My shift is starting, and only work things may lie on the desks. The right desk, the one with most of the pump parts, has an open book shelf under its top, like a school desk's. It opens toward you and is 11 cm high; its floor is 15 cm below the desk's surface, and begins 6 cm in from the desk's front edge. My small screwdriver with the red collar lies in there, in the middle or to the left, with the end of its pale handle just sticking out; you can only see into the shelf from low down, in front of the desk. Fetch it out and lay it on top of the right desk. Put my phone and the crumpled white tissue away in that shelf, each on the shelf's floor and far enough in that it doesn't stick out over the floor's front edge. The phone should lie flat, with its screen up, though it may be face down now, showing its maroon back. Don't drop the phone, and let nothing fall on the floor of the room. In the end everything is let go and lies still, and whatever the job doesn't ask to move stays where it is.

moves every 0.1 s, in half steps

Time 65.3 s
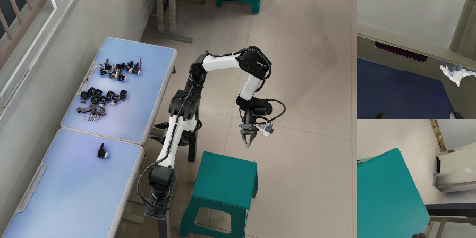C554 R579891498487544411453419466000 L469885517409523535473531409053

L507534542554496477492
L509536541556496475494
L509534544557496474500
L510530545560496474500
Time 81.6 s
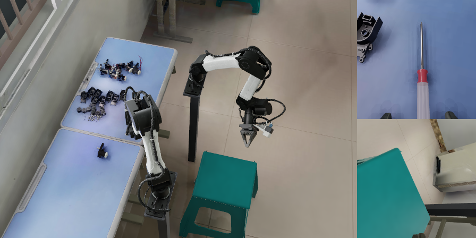C554 R579891498487544411453419466000 L453858527492554584600500509045

L504440484497500500500
L505418483499500501500
L501404490500498503500
L497404494500496503500
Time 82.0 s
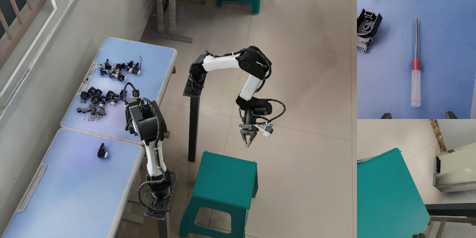C554 R579891498487544411453419466000 L455852523494561579600498509045

L494410500497494503500
L492412500496492504500
L487410499496488504500
L489408498493488505500
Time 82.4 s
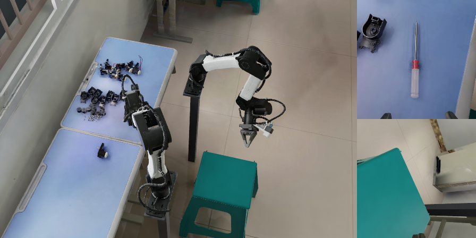C554 R579891498487544411453419466000 L455843520495567574599496511045

L489414498495488506500
L490420499497490506500
L490438502502490507500
L490450507509492508500
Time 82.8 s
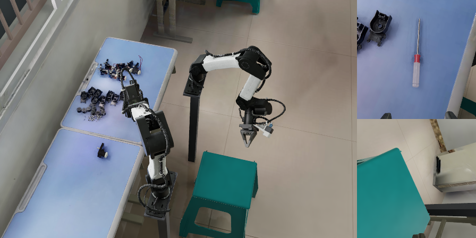C554 R579891498487544411453419466000 L455839518494574567599495515045

L489452515513494509500
L488446522517496511500
L487442526519496512500
L486440527522496512500
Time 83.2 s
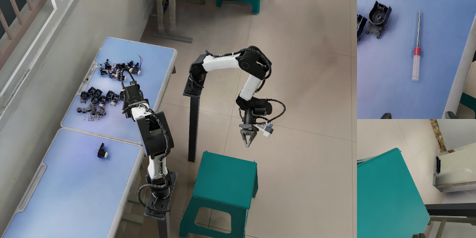C554 R579891498487544411453419466000 L456839517493575565599495516045

L487444529522496512500
L490456523519498509500
L491472519513498507500
L493484513507500504500
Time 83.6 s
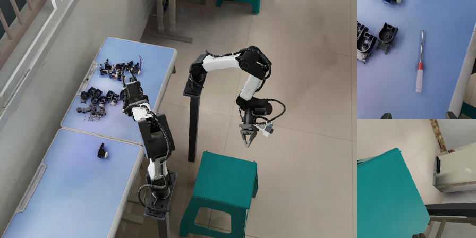C554 R579891498487544411453419466000 L454833519489570570599498517045

L498492509
L499496504
hold
L501504499
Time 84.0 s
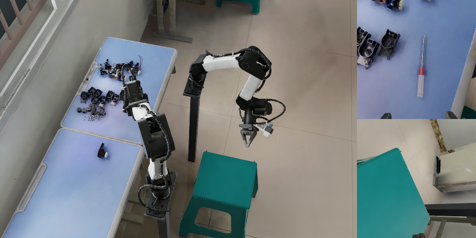C554 R579891498487544411453419466000 L454832520489569572599499517045

L501504499
L501504499
L501504499
L501504499
L501504499
L501504499
L501504499
L501504499
L501504499
L501504499
hold
R500500500500500500540
R500500500501500501540 L501504499
R500500500500500500540
R500500500500500500540
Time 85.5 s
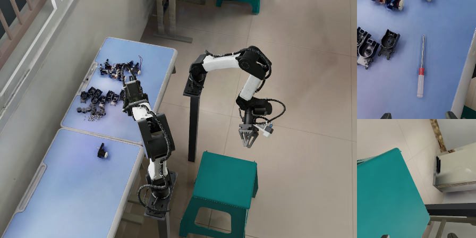C554 R579891498487544411453419466058 L454832520489569572599499517045

R501500501500500500540 L499504499
R500500500500500500526
R500500500500500500511
hold
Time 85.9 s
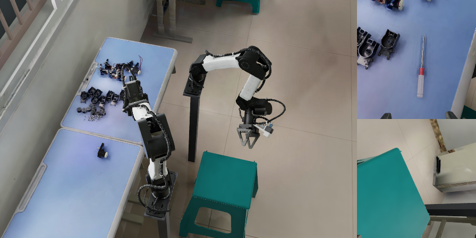C554 R579891498487544411453419466093 L454832520489569572599499517045

hold
hold
hold
hold
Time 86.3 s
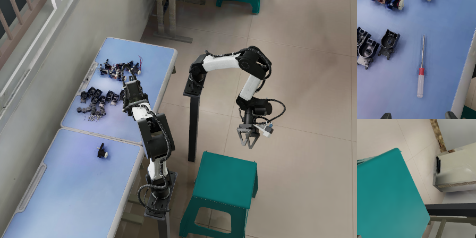C554 R579891498487544411453419466094 L454832520489569572599499517045

hold
hold
hold
hold
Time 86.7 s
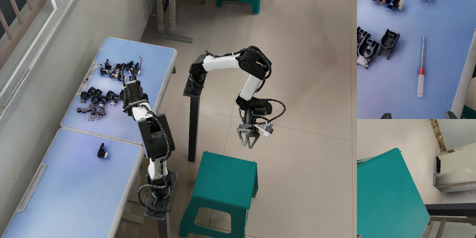C554 R579891498487544411453419466094 L454832520489569572599499517045

hold
hold
hold
hold
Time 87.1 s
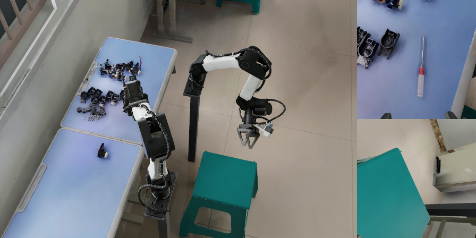C554 R579891498487544411453419466094 L454832520489569572599499517045

done
